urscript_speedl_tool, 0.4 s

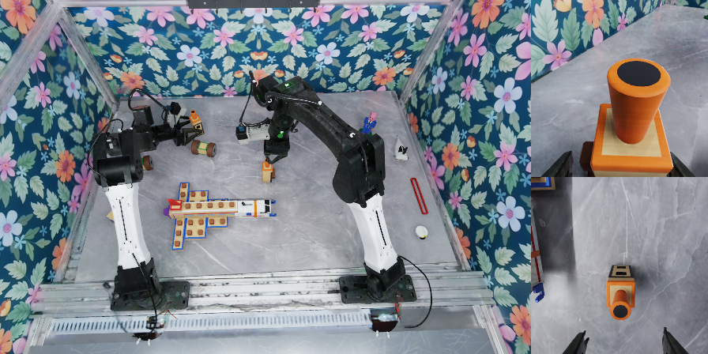R 21 730 523, -20 98 -2, -3 2 100, 56. L -252 838 719, 82 28 51, 53 -2 -85, 64. Camera 877, 1 86 51, 100 -1 0

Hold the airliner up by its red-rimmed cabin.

speedl(in_tool([0.073, -0.028, -0.016, -0.08, 0.17, 0.01]), a=5) # right
rq_move(108) # right
speedl(in_tool([0.033, 0.000, -0.047, -0.02, 0.02, 0.03]), a=5) # left
rq_move(85) # left
